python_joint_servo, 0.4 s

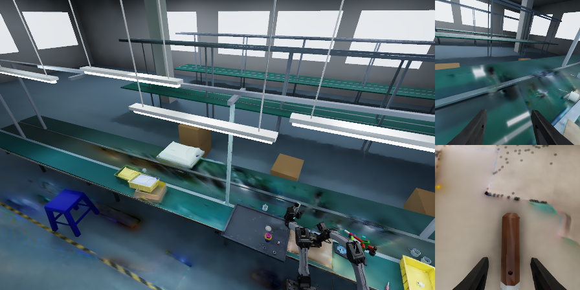R joints 30 133 103 -44 -24 -59, 401 112 31, 1 48 -88, 100 2 2, 53. L joints 17 126 87 37 57 -6, 585 236 224, 77 -64 -4, -63 -77 13, 55. Camera -861 589 1754, 80 25 -54, 30 -95 0
right.servo_j([0.516, 2.316, 1.794, -0.775, -0.411, -1.026])
right.gripper.move(0.053)
left.servo_j([0.303, 2.205, 1.521, 0.654, 0.994, -0.102])
left.gripper.move(0.055)

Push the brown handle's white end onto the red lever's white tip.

right.servo_j([0.523, 2.311, 1.761, -0.725, -0.401, -1.001])
right.gripper.move(0.054)
left.servo_j([0.302, 2.202, 1.517, 0.651, 0.996, -0.103])
left.gripper.move(0.056)
